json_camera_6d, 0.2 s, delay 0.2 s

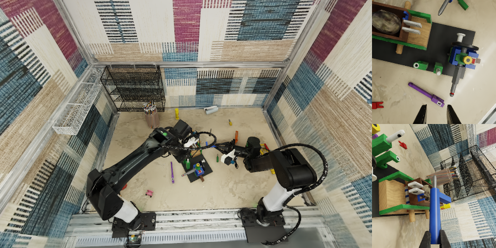R 170 122 861, -94 -20 29, 4 -88 -47, 11. L -13 147 761, 27 40 88, 61 63 -48, 22. Camera 889, 0 -63 -78
{"right": {"position": [0.170, 0.122, 0.861], "rotation": [-0.350, 0.427, -0.834, 0.038, -0.883, -0.468], "gripper": 0.011}, "left": {"position": [-0.013, 0.147, 0.761], "rotation": [0.743, -0.664, 0.079, 0.613, 0.630, -0.477], "gripper": 0.022}}

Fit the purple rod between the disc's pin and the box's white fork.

{"right": {"position": [0.170, 0.122, 0.862], "rotation": [-0.350, 0.427, -0.834, 0.038, -0.883, -0.468], "gripper": 0.000}, "left": {"position": [-0.046, 0.191, 0.786], "rotation": [0.524, -0.772, 0.360, 0.829, 0.367, -0.421], "gripper": 0.022}}
